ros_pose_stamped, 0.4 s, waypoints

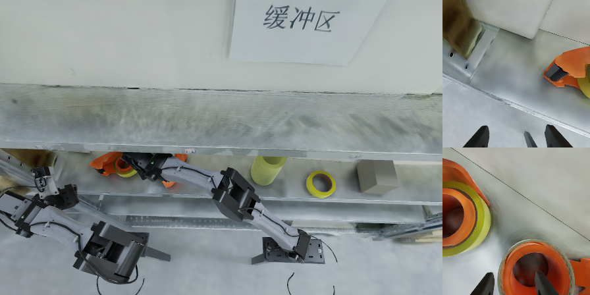R 288 228 69, 48 33 -81, 57 -82 0, 42. L 150 479 125, 66 25 -71, 36 -93 1, 56. Camera -80 -45 893, 48 0 -88, 3 -100 2
right_pose: {position: {x: 0.2884, y: 0.2280, z: 0.0689}, orientation: {x: -0.907, y: -0.286, z: -0.295, w: 0.090}}
right_gripper: {position: 0.0422}
left_pose: {position: {x: 0.1500, y: 0.4792, z: 0.1249}, orientation: {x: -0.909, y: -0.169, z: -0.375, w: 0.067}}
left_gripper: {position: 0.0564}

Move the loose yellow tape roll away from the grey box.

right_pose: {position: {x: 0.2632, y: 0.1882, z: 0.1348}, orientation: {x: -0.886, y: -0.217, z: -0.391, w: 0.119}}
right_gripper: {position: 0.0429}
left_pose: {position: {x: 0.1499, y: 0.4791, z: 0.1248}, orientation: {x: -0.909, y: -0.169, z: -0.375, w: 0.066}}
left_gripper: {position: 0.0567}
